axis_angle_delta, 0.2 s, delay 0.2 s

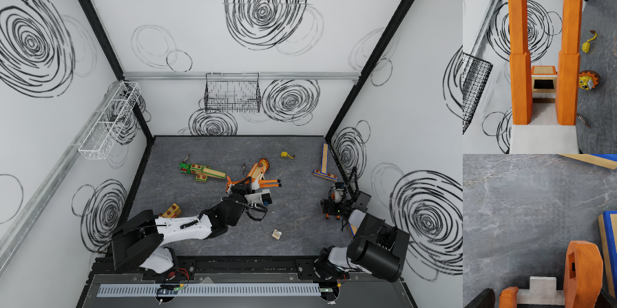R 276 -424 25, 65 -2 -76, -3 -100 0, 80. L 277 -20 216, 88 -46 -13, -31 -34 -89, 32. Camera -126 65 886, 64 -1 -77, 0 -100 1

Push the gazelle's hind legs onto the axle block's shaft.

right position: -0.2 0.0 -0.5; rotation: -0.07 0.56 -0.83 1.3; gripper: 8.1
left position: 0.0 0.0 0.0; gripper: 1.8
